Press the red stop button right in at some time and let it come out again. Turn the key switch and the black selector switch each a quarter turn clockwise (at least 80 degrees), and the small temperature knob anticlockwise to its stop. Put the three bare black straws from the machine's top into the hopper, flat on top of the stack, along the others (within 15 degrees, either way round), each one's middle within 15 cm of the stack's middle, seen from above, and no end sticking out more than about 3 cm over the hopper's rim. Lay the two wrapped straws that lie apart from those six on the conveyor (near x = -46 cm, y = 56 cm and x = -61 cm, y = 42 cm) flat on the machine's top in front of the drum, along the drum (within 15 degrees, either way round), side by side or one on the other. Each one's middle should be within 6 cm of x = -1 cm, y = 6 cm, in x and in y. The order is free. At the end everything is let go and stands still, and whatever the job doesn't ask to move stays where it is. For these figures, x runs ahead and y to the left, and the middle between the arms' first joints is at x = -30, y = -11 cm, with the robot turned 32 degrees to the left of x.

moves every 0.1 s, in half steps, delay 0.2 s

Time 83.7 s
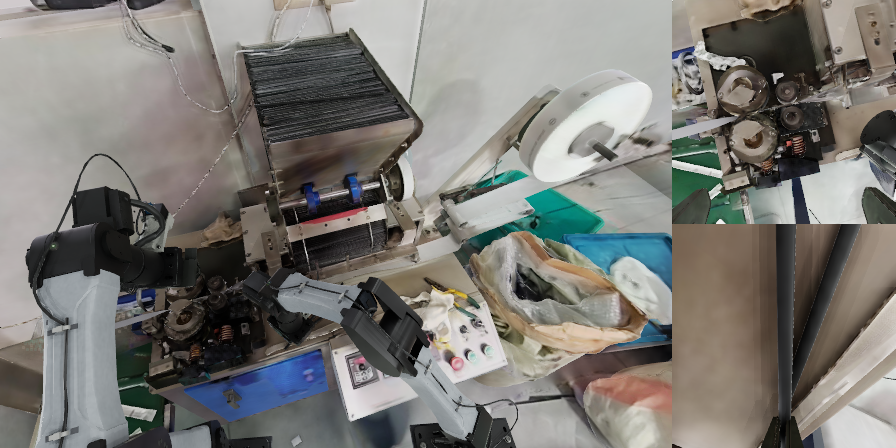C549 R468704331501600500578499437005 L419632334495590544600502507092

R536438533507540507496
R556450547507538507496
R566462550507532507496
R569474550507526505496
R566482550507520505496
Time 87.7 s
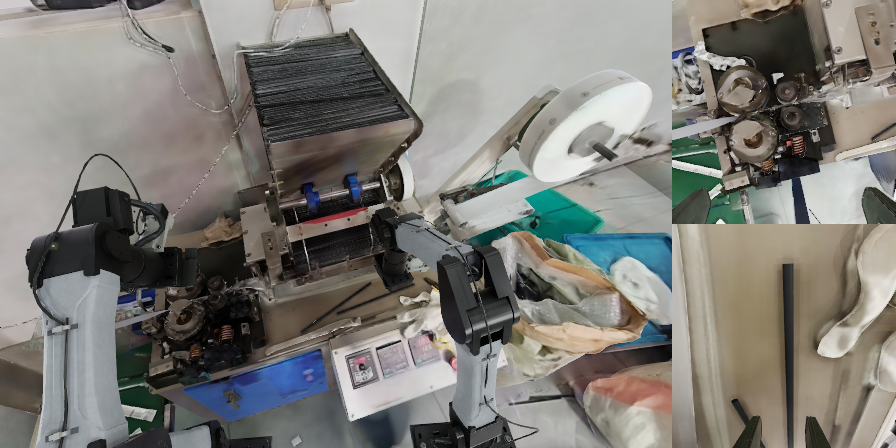C549 R534696364499600500536500407028 L419632334495590544600502507092

R553494536502494500500
R542500532502494500500
R536500529504494501500
R528498528506494501500
R515492524506494501500
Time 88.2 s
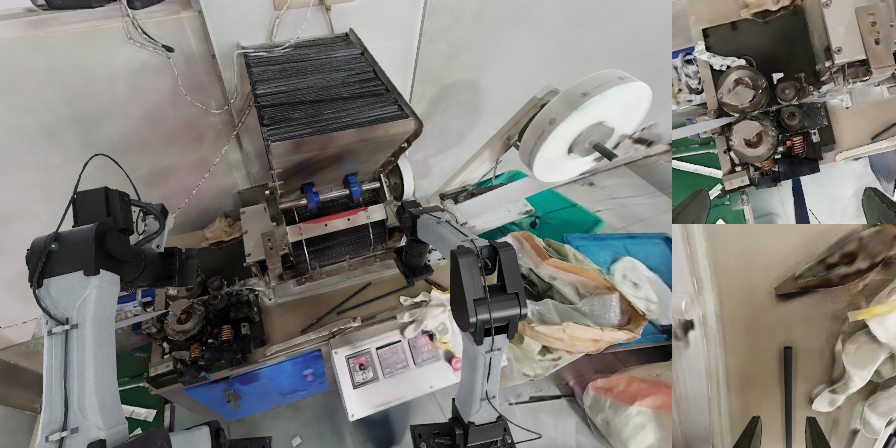C549 R546697368500600498537498407028 L419632334495590544600502507092

R505496523508496501500
R497502520510498501500
R497504518510498501500
R499512506
R500514498
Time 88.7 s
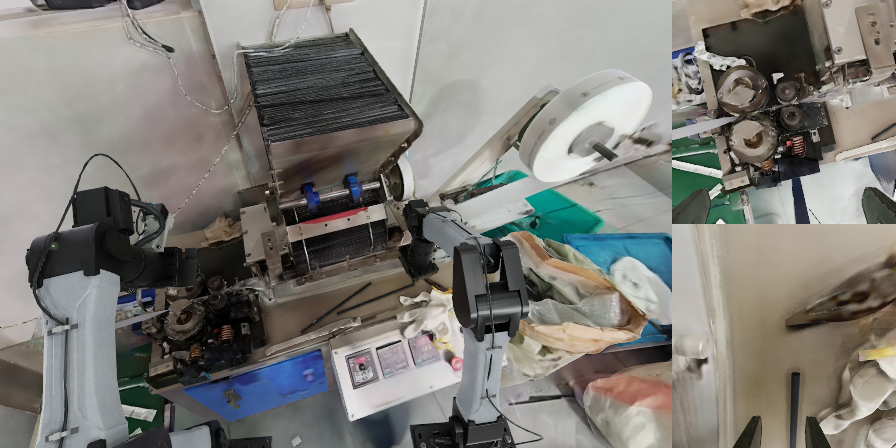C549 R548699371499600502539502408028 L419632334495590544600502507092

R500516500502500500500
R500514500
R500510498
R500504498
hold
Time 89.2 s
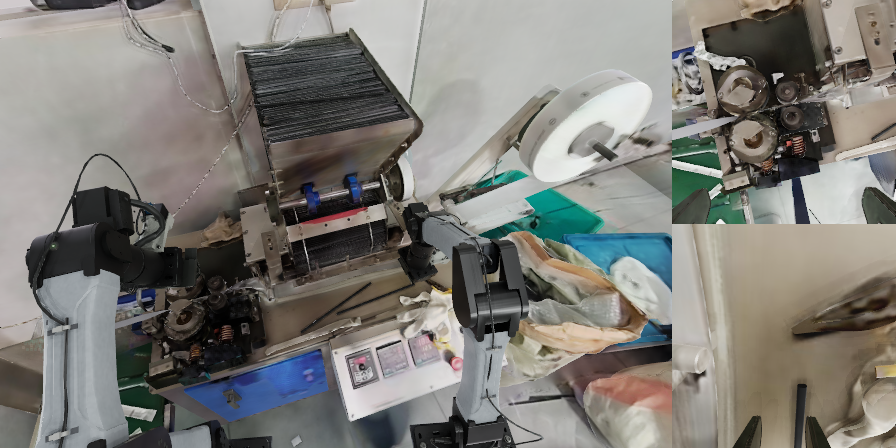C549 R548701372499600504539504408028 L419632334495590544600502507092

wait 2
R510510501
R518518503496500499500
R518518501
R510518497494498499500
R500514498496498499500
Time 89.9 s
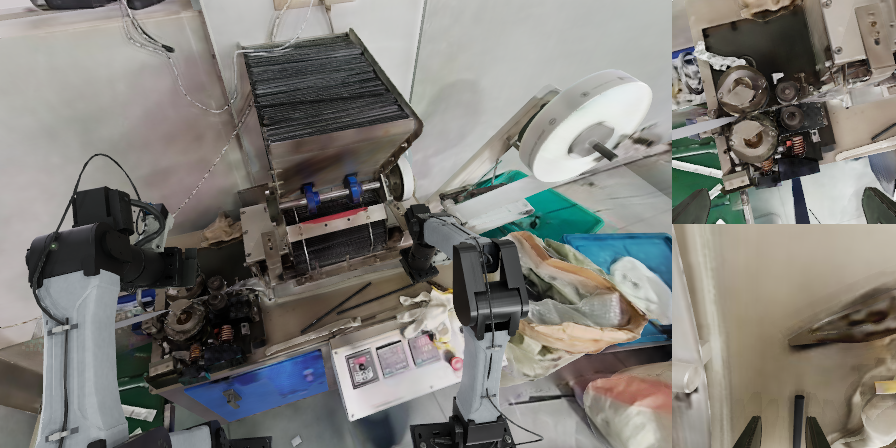C549 R550703372499600503539503408028 L419632334495590544600502507092

R498514498496498499500
R498510498
R498510498496500499500
R498510498
R498514498496500499500
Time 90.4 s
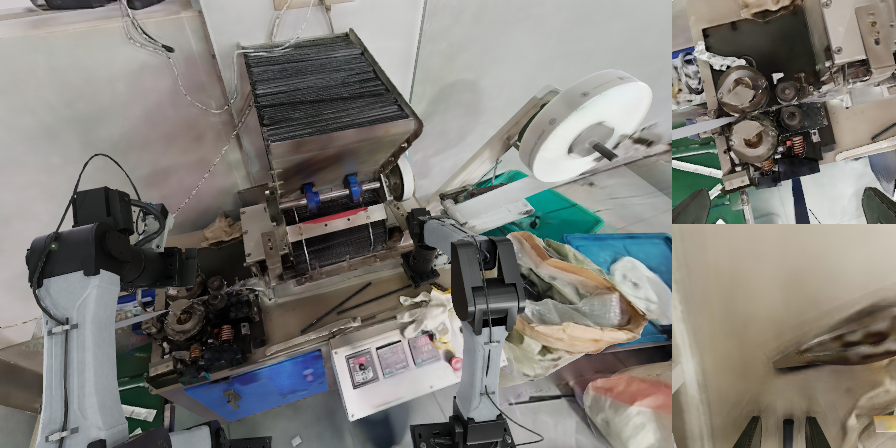C549 R551707371500600499539499408028 L419632334495590544600502507092

R499518496494500499500
R499518496494500499500
R499518496
R499518496494500499471
R499516496494500499471
R498518498496500499490
R498518498
R498516498
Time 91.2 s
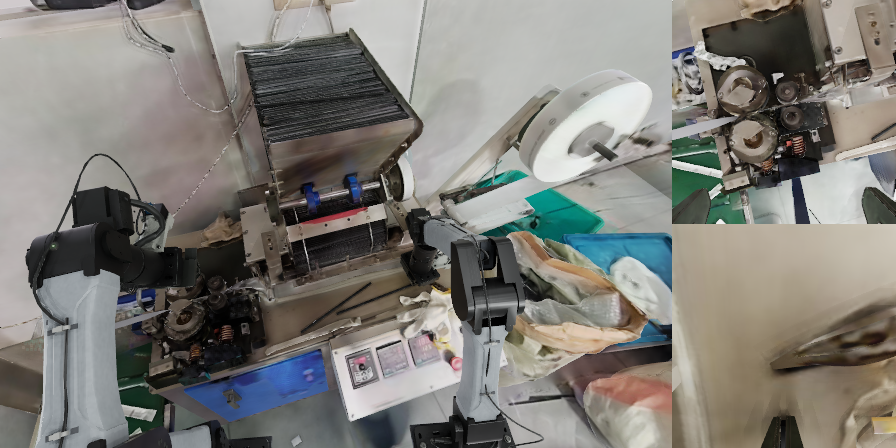C549 R551707371500600498539499408005 L419632334495590544600502507092

R498516498494500499496
R498518498
R498516498
R498516498
R498516498
R498516498
R498516498
R498516498
R498516498
R496470512510500501495
R495424523524500503495
R497384518524500503495
R498346512523502505495
R501328496527506508495
R503324494535512511496
R503320482538514514495
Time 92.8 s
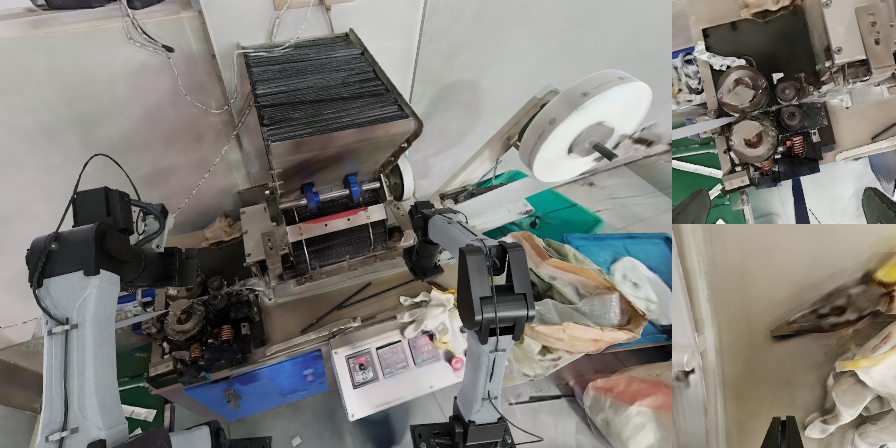C549 R551693369499600503538504408005 L419632334495590544600502507092

R499324478540514516495
R491326480544510517495
R484326486546508517495
R477324493552506518496
R473322494554504518495
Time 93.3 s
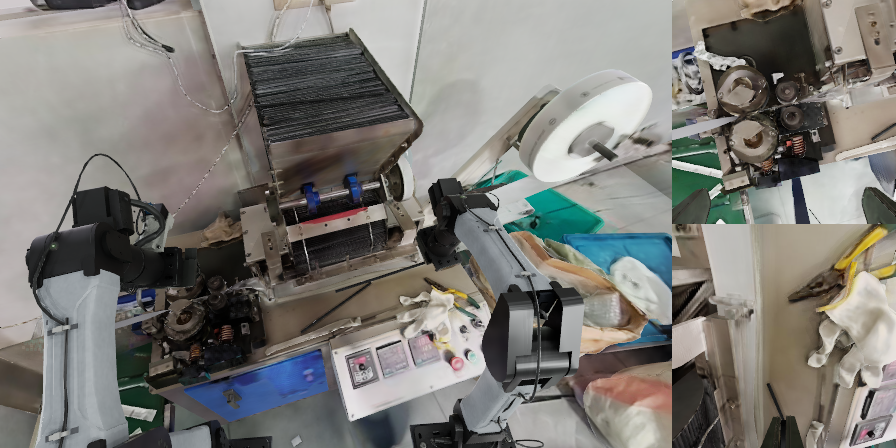C549 R552663364493597525532526409005 L419632334495590544600502507092

R469322493556502518495
R467320491556500518495
R461322488556498518495
R461320488558496519495
R462320484556496518495
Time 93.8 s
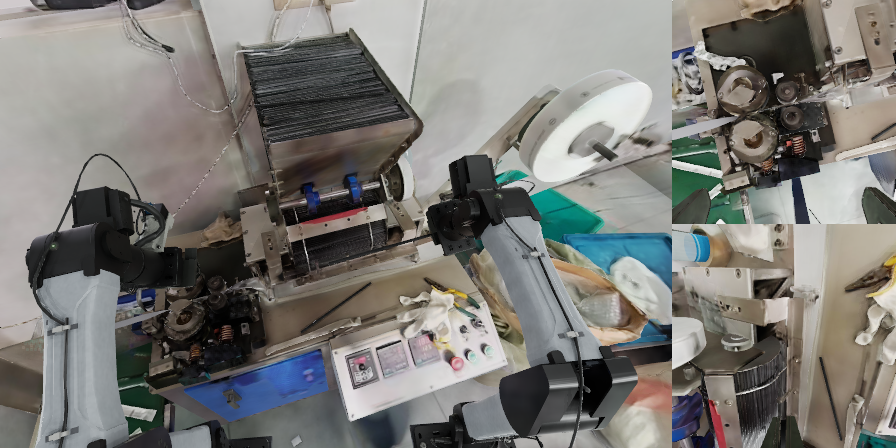C549 R549635364487583554528555421005 L419632334495590544600502507092

R464320481556496518496
R465318479556496518496
R467318475556496518496
R468318471556498516496
R470320467556498516495
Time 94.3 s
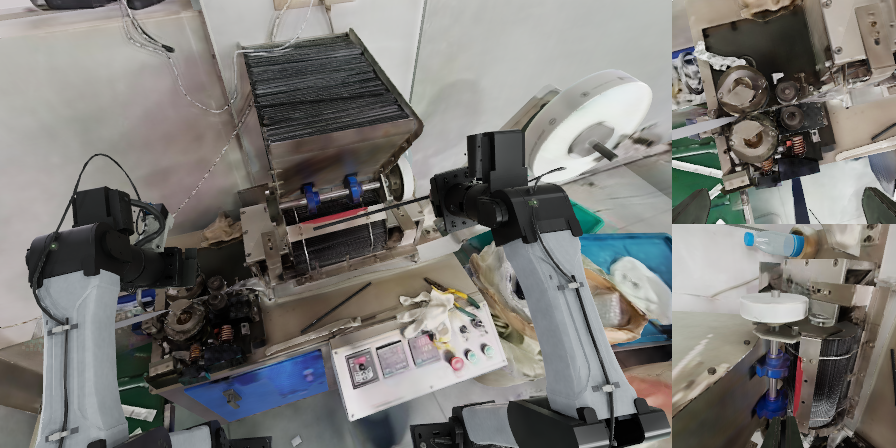C549 R543605365479559578523580445005 L419632334495590544600502507092

R477322464556500516495
R481324465556500516496
R483330467554500516496
R482336471550500515495
R475360502549500513495
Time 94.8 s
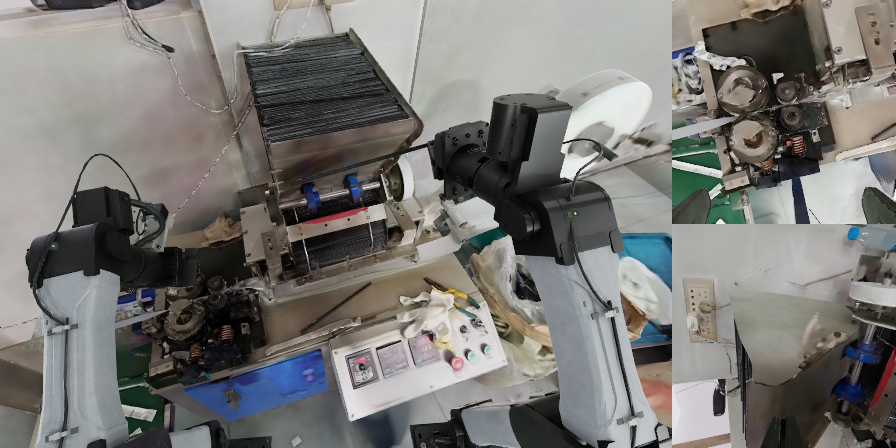C549 R536573362473525593517596479005 L419632334495590544600502507092

R470376528549502513496
R470424550535502507496
R475460559526502502495
R477472561523502497496
R485480532515500496495
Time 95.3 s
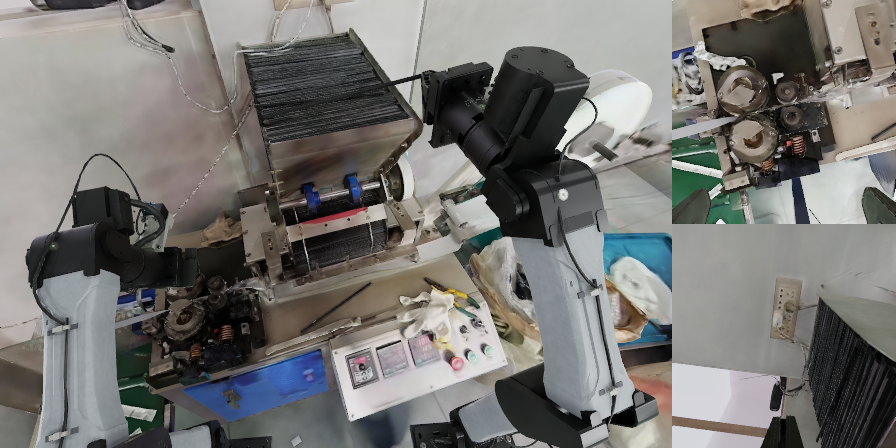C549 R530553373472495596510599508005 L419632334495590544600502507092

R484490538513500496495
R483480546518500499496
R480480556521500497495
R482492542511500495496
R485494536509500493495
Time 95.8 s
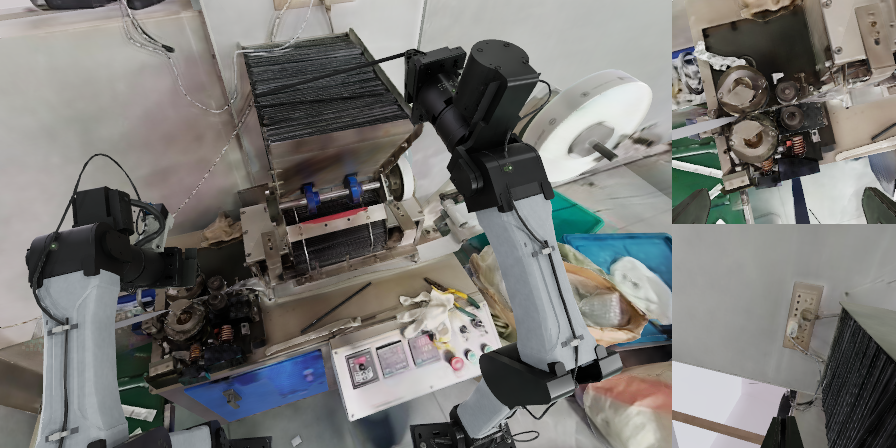C549 R526552384473485595510598518005 L419632334495590544600502507092

R491476521515500494495
R494466513517500494495
R497470508515500494495
R497478504511500494495
R496480497509500493495
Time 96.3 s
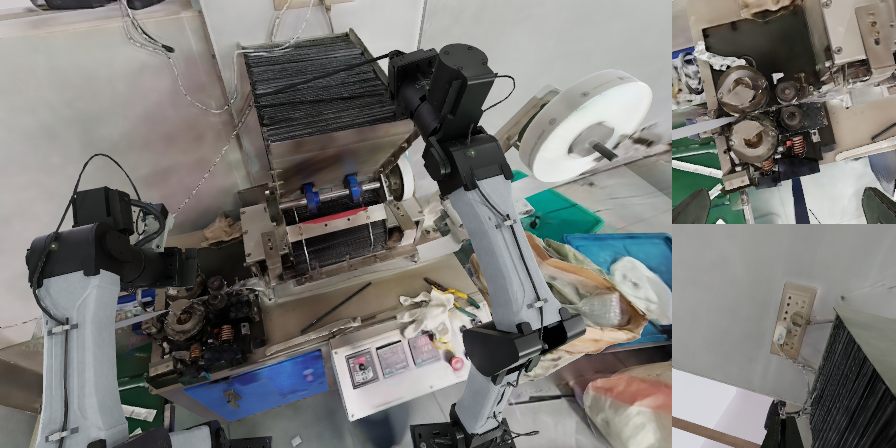C549 R522557397473485595515597519005 L419632334495590544600502507092

R497478493509500493495
R497476493509500493495
R497476492509500493495
R497478493509500493495
R497480492509500495496
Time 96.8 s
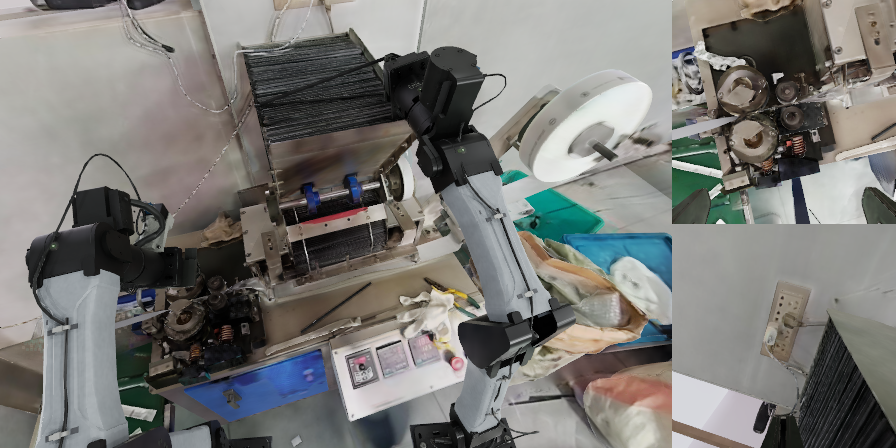C549 R521560400473487595520596519005 L419632334495590544600502507092

R497480492507500497495
R499482492
R498482488510488485530
R496480485516480474530
R496482483520472462519
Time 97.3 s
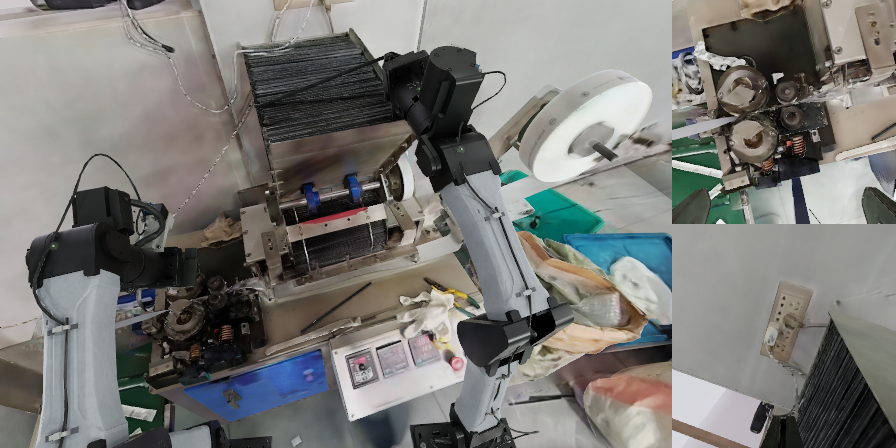C549 R521559400472486595522595521014 L419632334495590544600502507092

R489484480520466458500
R481486479529478440500
R484488482539492423500
R490490486547506412500
R501492494552516405500
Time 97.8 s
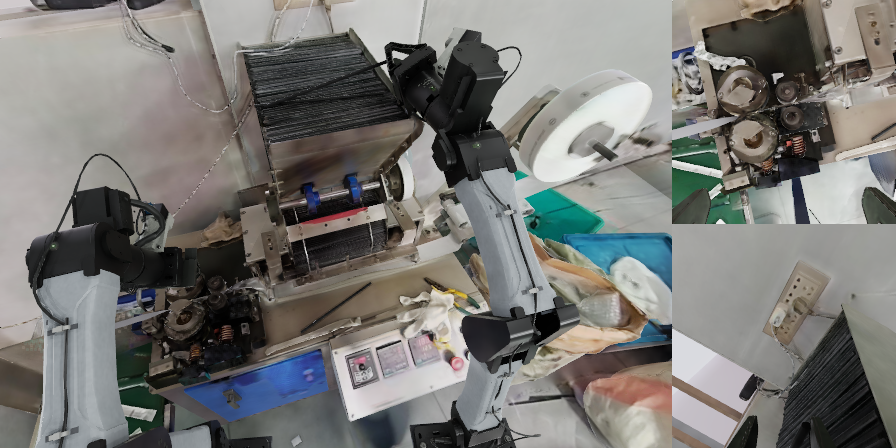C549 R520558398455484588543582537033 L419632334495590544600502507092

R512494500555524403500
R521494505557530401500
R514494500541522429500
R503492494525512455500
R503492494513506478500
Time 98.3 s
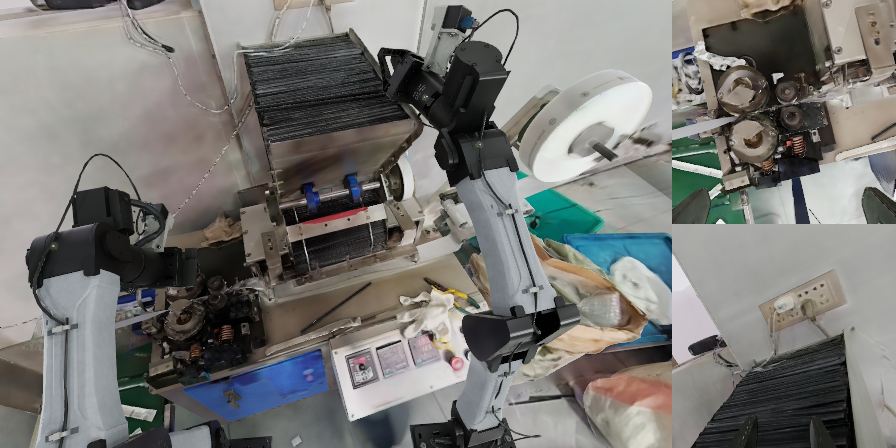C549 R521559399453483587580534550033 L419632334495590544600502507092

R503490492508504489500
R503486490505502495500
R503486490
R503484490
R503482490
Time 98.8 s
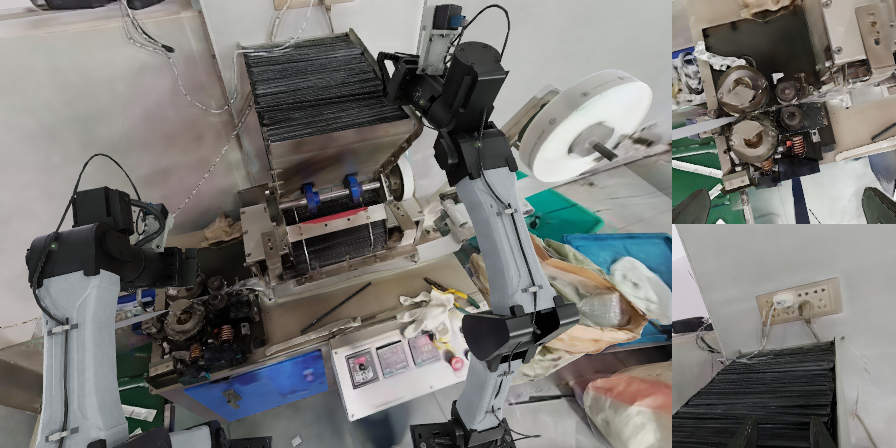C549 R520560399453484587584524550033 L419632334495590544600502507092

R504480488
R504478486506502501500
R504476486506500501500
R504478486
R504476486
R504478486
R504476486506500503500
R502478486
R502478486
R502478486
R502478486
R502478486
R504478486
R502478486
R502478486
R502478486
R502478486
R510452457512500504500
R516424430518500505500
R524418402513504510500
R531414381508506517500
